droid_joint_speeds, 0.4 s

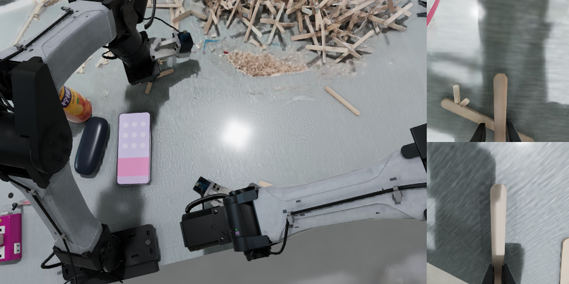R joints 89 106 67 -51 0 45, 3 7 26, 0 -2 -100, 70 -71 2, 8. L joints -24 123 87 -54 0 61, 361 152 14, -1 1 -100, -100 -9 1, 20. Camera 11 6 707, 22 6 -97, -23 -97 -11

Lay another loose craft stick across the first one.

[0.00, 0.01, -0.01, 0.03, 0.00, 0.00, 0.97, -0.01, 0.00, -0.01, 0.01, 0.00, -0.01, 0.80]
